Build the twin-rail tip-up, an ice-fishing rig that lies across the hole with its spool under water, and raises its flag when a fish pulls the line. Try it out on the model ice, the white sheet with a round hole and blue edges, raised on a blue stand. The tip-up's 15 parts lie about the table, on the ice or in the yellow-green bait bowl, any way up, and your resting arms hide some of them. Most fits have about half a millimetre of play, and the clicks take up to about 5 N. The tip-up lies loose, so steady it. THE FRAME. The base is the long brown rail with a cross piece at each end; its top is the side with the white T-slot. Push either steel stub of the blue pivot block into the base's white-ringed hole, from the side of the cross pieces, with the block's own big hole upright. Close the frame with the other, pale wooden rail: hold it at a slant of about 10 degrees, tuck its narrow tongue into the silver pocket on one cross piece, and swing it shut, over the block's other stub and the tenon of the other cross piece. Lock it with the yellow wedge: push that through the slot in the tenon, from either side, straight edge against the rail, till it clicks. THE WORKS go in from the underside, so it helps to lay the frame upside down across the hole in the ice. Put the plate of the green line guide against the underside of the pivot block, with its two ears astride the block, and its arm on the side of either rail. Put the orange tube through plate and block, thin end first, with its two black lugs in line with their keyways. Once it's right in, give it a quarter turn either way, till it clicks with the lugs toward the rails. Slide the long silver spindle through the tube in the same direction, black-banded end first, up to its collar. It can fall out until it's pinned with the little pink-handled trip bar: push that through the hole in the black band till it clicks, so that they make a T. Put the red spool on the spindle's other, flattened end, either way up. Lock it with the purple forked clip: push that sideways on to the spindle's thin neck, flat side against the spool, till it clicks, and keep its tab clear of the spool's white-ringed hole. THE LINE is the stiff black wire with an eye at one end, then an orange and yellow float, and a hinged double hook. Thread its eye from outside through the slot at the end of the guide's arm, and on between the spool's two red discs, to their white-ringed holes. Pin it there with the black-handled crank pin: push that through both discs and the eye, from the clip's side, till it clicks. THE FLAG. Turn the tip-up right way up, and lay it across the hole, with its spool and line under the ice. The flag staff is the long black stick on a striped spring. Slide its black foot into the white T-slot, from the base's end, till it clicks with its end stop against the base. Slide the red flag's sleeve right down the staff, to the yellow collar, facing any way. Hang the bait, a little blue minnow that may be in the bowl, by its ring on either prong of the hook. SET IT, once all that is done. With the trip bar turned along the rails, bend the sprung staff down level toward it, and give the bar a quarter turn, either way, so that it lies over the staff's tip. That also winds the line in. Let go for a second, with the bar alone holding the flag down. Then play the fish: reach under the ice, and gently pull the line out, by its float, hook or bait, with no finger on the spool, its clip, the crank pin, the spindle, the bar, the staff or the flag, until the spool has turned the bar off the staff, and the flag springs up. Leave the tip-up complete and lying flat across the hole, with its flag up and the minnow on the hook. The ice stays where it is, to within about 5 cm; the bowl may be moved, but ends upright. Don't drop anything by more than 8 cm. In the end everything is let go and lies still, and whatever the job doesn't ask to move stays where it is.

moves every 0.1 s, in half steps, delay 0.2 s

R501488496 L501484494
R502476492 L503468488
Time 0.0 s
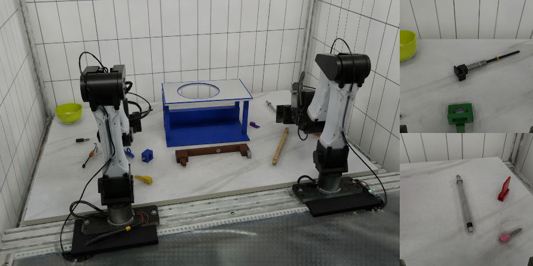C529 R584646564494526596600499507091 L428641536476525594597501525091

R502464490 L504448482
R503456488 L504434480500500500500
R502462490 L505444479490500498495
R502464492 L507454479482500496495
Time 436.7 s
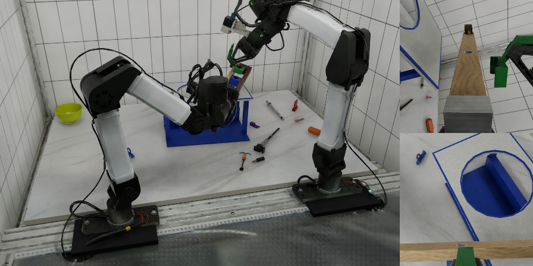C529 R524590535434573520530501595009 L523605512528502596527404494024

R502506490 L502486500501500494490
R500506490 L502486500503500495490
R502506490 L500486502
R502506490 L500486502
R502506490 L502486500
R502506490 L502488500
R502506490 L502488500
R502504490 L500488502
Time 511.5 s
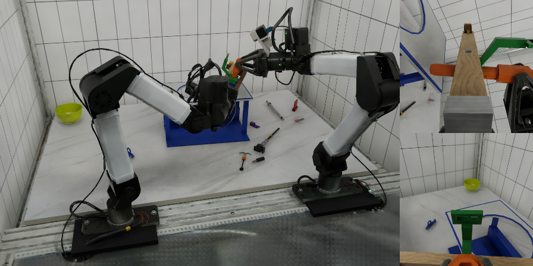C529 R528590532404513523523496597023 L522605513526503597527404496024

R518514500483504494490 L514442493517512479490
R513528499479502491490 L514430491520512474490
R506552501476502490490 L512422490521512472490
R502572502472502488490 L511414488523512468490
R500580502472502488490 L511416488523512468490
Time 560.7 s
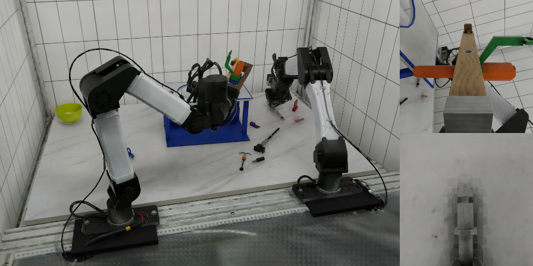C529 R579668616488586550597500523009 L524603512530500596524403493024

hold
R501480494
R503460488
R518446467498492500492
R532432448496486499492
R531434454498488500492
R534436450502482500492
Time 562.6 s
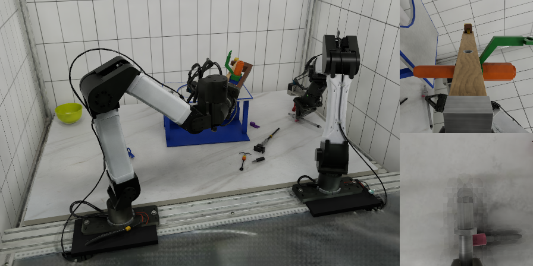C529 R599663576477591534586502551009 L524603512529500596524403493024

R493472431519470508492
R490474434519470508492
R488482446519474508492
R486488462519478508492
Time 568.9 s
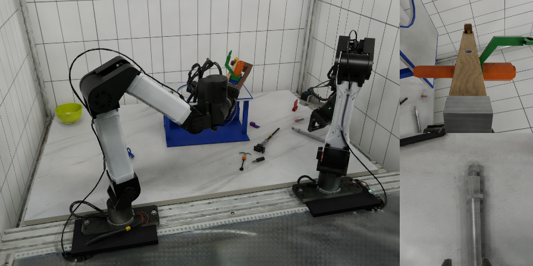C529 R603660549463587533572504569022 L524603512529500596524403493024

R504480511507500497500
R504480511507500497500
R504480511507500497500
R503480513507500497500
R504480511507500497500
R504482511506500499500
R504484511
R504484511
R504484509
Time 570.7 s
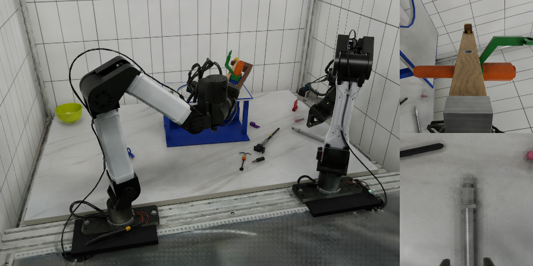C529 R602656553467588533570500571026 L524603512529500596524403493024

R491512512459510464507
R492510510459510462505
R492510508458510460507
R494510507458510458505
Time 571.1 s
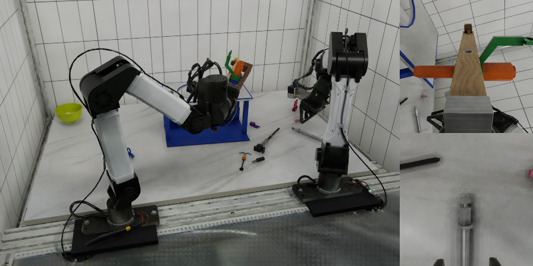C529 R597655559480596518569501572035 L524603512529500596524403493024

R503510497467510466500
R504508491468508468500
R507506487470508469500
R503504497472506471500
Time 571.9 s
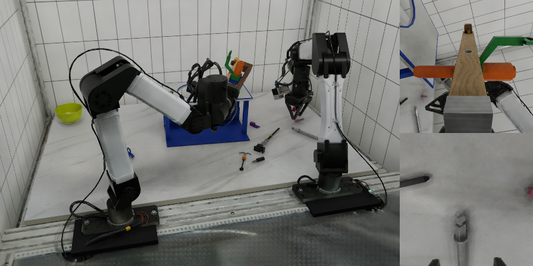C529 R592655565504600495571501571040 L524603512529500596524403493024

R501504494477504474500
R505506489482504480500
R508506483485502484500
R510504482489502487500
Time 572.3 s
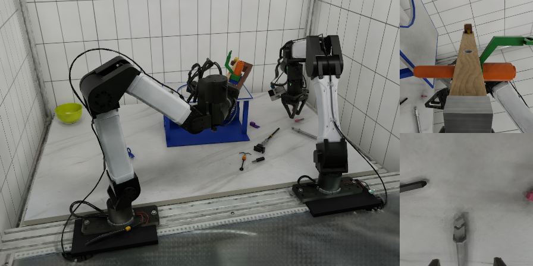C529 R590655567511599488571500570040 L524603512529500596524403493024

R511506488490502488500
R508506492492502490500
R508506494494500490500
R508508494494500490500
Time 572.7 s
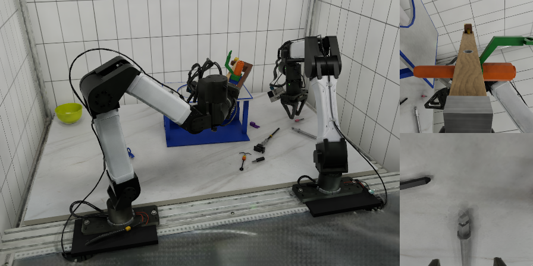C529 R591655565512598486572501570040 L524603512529500596524403493024

R508508494494500490500
R508508494494500490500
R508508494494500490500
R508508494494500490500
R505508495495500493500
R503506497497500495500
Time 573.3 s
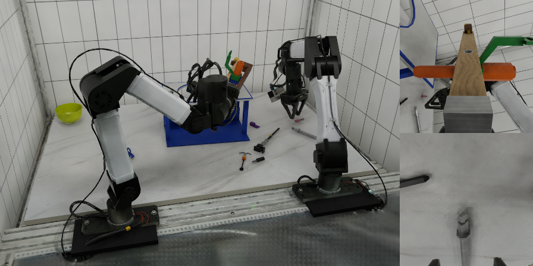C529 R591655565514598485572501570040 L524603512529500596524403493024

hold
hold
hold
hold
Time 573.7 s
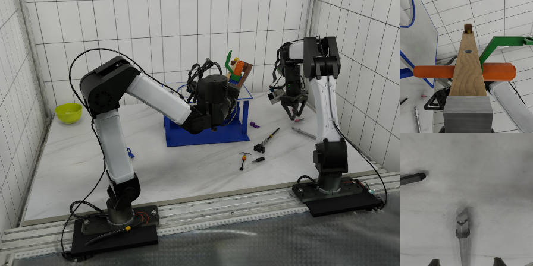C529 R592656565516597483572500570040 L524603512529500596524403493024

R496488491504504501500
R492478482509510504500
R487462468514516509500
R484440464524520512500
R475418466535526516500
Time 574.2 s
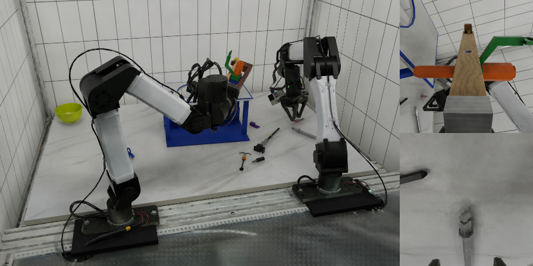C529 R592656561516597481574501567040 L524603512529500596524403493024

R469412462543530520500
R464416459542534522500
R465422457542534524500
R464426461541536526500
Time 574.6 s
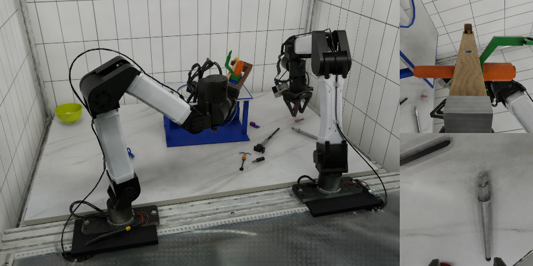C529 R590644553510599495582495557040 L524603512529500596524403493024

R464428459539536525500
R466428460539534525500
R466430462537534525500
R471440467534530524500
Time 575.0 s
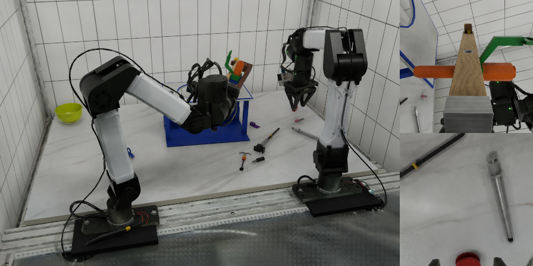C529 R586634544503600508590494543040 L524603512529500596524403493024

R474446472532528523500
R476456478526524520500
R479460483525522518500
R483472494519514515500
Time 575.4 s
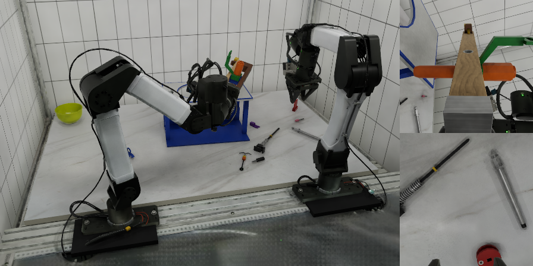C529 R583624536497597524596496528040 L524603512529500596524403493024

R489484502514510511500
R492492506510506508500
R492494508509502506500
R492494508509500506500
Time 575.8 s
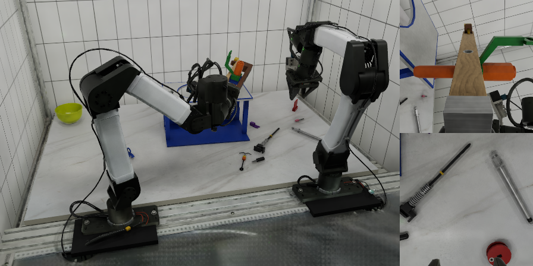C529 R581622535496596528598498522040 L524603512529500596524403493024

R492494508509500506500
R492494508509500506500
R492494508509500506500
R492494508509498504500
R492494508509498504500
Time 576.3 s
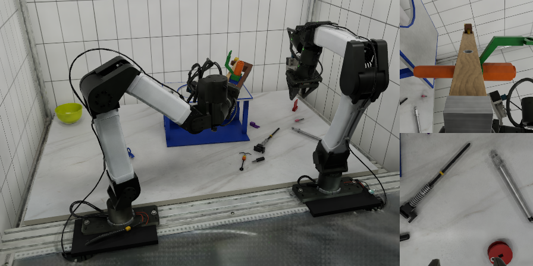C529 R581622534496596528598498521040 L524603512529500596524403493024

R494494509509498504500
R493492511509500504500
R496492509509500504500
R494492509511500505500
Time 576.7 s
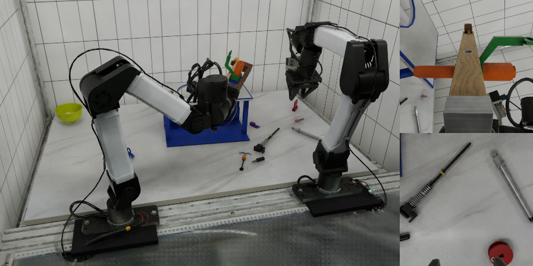C529 R581622534495596528598498521040 L524603512529500596524403493024

R494492509509500504500
R494492509509498504500
R495490511509498504500
R495490511509498504500
R495490511509498504500
R495490511509498504500
R495490511509498504500
R496490509509500504500
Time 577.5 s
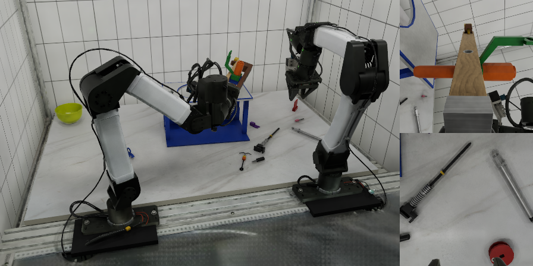C529 R581622535495596528598499521040 L524603512529500596524403493024

R499492506507500504500
R500496502
hold
hold
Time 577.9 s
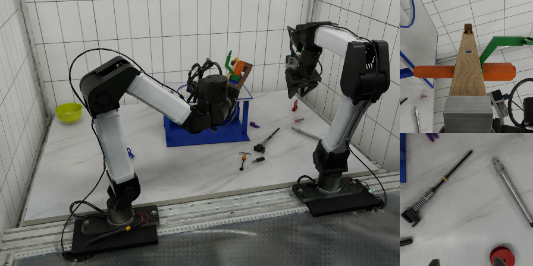C529 R580621536494595532598500522040 L524603512529500596524403493024

hold
R504514509497494497500 L504494501503496507490
R508524518491490494500 L506488501504494511490
R509538533484482490500 L510478500506490520490
R515550544478478487500 L512474503505488524490
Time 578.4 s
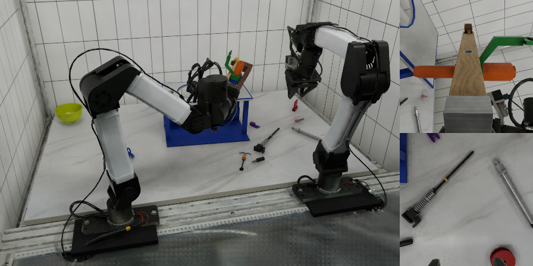C529 R580621536493595531597499523040 L524603512529500596525404492024

R516554555477472485500 L515478499505484534490
R517550561477468485500 L517486498505484542490
R520552564475464484500 L517504498504480548490
R523558563473462482500 L515516497503480552490
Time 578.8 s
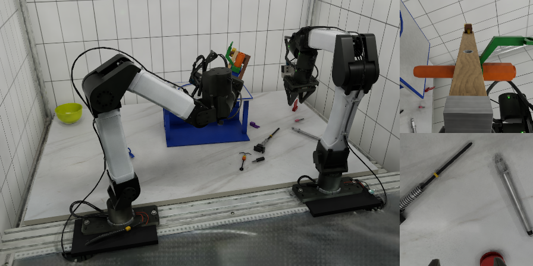C529 R583631543497599516594497534040 L525596513522497598534406490024

R520540539481472485500 L511520498501484541490
R524542532479472485500 L509524496499486539490
R527542537475470482500 L510526494500484537490
R524534532479476485500 L510522494499488531490
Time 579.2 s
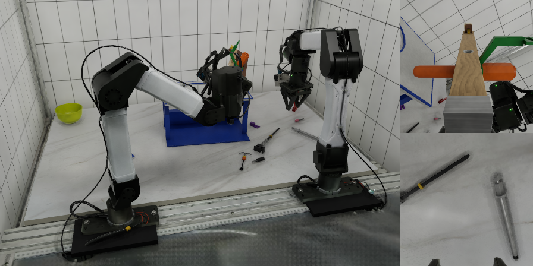C529 R584639551500600506589497546040 L527597513515498599549413491024

R525546526475476484500 L510524494500490529490
R527542516475476484500 L507522495501490525490
R526536520477478485500 L507518495501492521490
R525536516476480486500 L510518494500492520490
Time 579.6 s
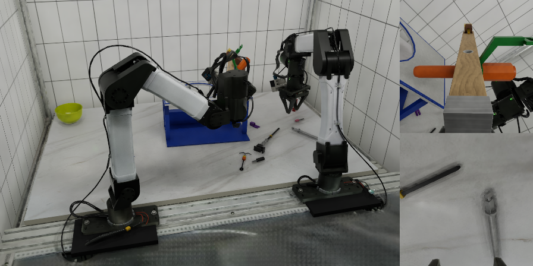C529 R586646559505600499582497558040 L528600512509499600561421494024

R523532505476482486500 L510516492500494518490
R522526503478484487500 L508514494498494516490
R521522499478488489500 L508516494499496514490
R519520496480488489500 L507512495499498512490
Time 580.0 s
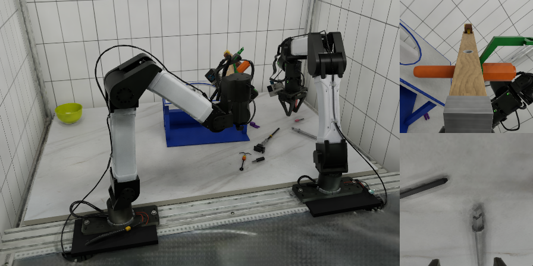C529 R587651564510599493576497564040 L528601512505499600566425496024

R520520494480490489500 L509512496500500510490
R518520492480490489500 L509512496498500510490
R518520494479492491500 L509512496498500510490
R518518492481492492500 L509514496498500510490
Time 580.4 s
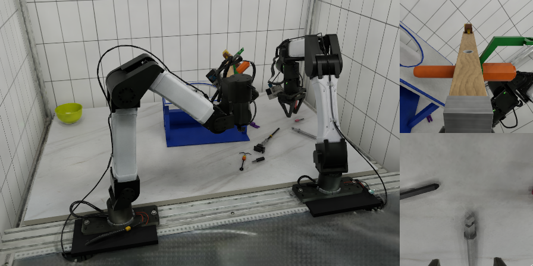C529 R588654566513599490574497568040 L528601512504499600567426496024

R517512487483494492500 L511514496498502510490
R516508483485496493500 L512514494498502510490
R514506483485496493500 L512512494498502508490
R512506484487498495500 L511512496496502507490
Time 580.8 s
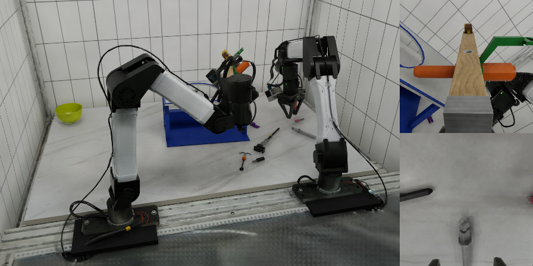C529 R589655567514598488572498569040 L528601512503499600568426497024

R512506484487498495500 L511514496496502507490
R512508484487498495500 L511514496496502509490
R512508484487498495500 L509516496496502509490
R512508484487498495500 L509516496496502509490
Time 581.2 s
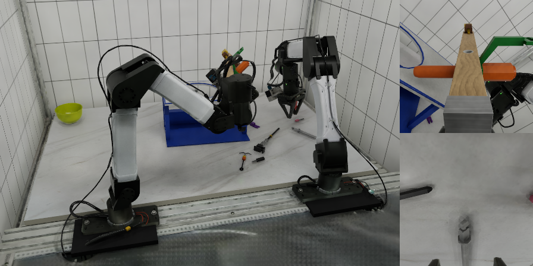C529 R589655567514598488572498570040 L528601512503498600567426497024

R512508484487498495500 L509516496496502509490
R512508484487498495500 L509516496496502509490
R511508486489498495500 L509516496496502509490
R508504490491500496500 L509514496496502507490
R506500493 L507512497499502506490
R503498497 L504508499
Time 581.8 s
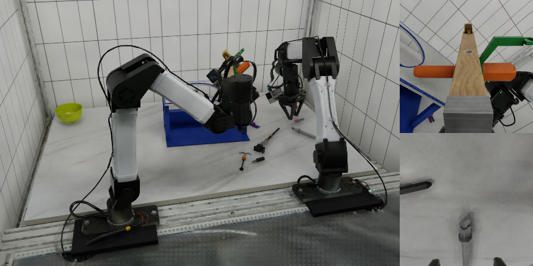C529 R590656565516597483571500570040 L528602511504499600569428497024

R501500496 L502506500
L502504500
hold
L502504500
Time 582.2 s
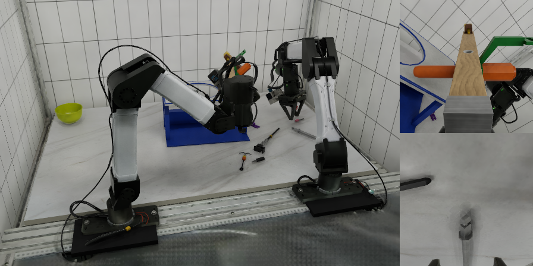C529 R590656565517597483571500570040 L529602511504500600570428497024

L502504500
hold
hold
hold
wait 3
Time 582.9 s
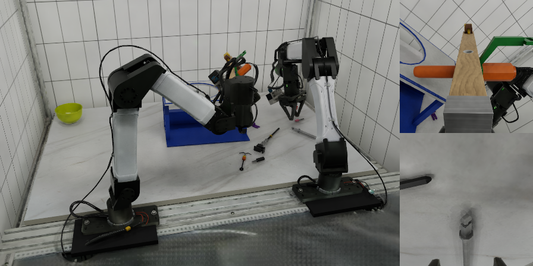C529 R590656565517597482571501570040 L529603511504500600570429497024

hold
hold
hold
hold
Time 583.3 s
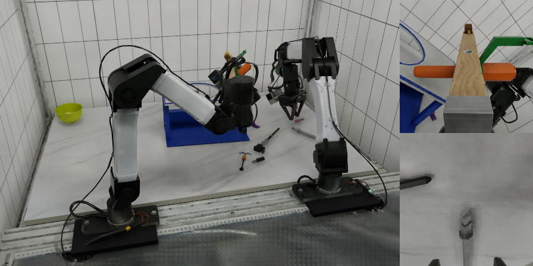C529 R590656565517597482571500570040 L529603511504500600570429497024

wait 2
R496488491505504503500
R494478482511510507500
R489462469518516510500
R483440465528520512500
R475418466537528517500
R469412464543532520500
R468418458542534524500
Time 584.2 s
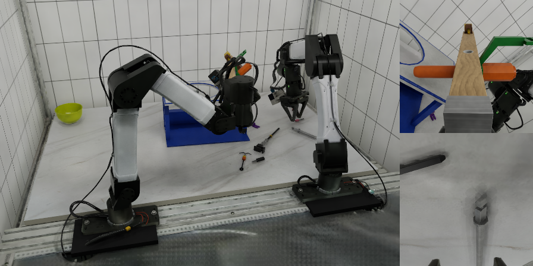C529 R590652558515598484576499565040 L529603511504500600570429497024

R467424456540536523500
R465426457539536525500
R463426457541536526500
R461430456539534525500
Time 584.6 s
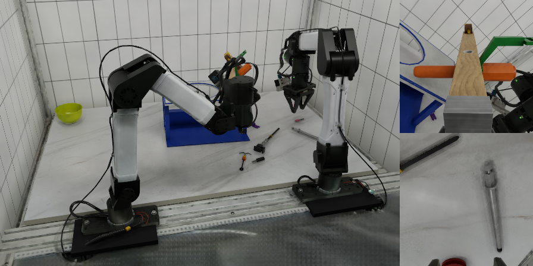C529 R588638549506600502587494549040 L529603511504500600570429497024

R461432456539532525500
R465440465536530524500
R470448471532528522500
R474456478526524520500
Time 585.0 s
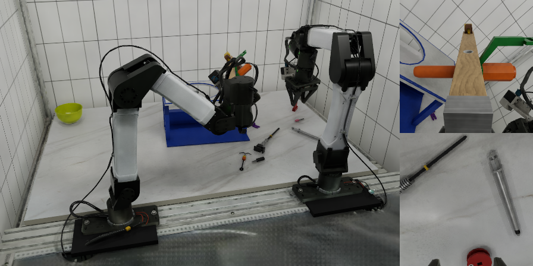C529 R585629540500599517593494536040 L529603511504500600570429497024

R475462482525520518500
R481474492519514515500
R484484498514508511500
R488492506510504508500
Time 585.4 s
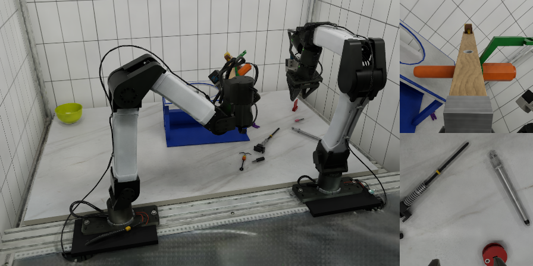C529 R582622535496596528597497523040 L529603511504500600570429497024

R488496508509500506500
R488496508509500506500
R488496508509498506500
R488496508509498506500
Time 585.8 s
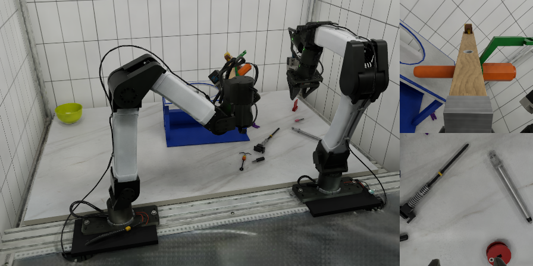C529 R582622535496596528598498521040 L529603511504500600570429497024

R488496508509498506500
R488496508509498506500
R488496508509498506500
R488496508509498506500
R488494508509498506500
R490492506509498504500
R495492505507500504500
